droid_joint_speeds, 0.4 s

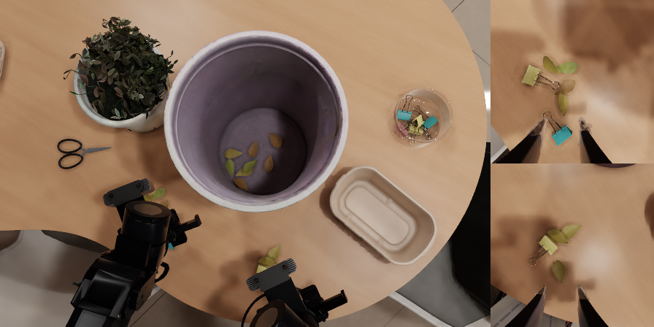R joints 46 110 84 -40 8 18, 333 1 71, 34 17 -92, 45 -89 0, 31. L joints -15 113 87 -43 -12 -34, 446 232 68, 35 12 -93, 38 -93 2, 31. Camera 452 13 857, 13 9 -99, 4 -100 -8

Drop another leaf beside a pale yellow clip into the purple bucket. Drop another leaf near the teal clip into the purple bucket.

[-0.01, 0.08, 0.01, 0.02, -0.01, 0.01, 0.66, -0.01, 0.11, 0.05, -0.01, -0.03, -0.09, 0.66]
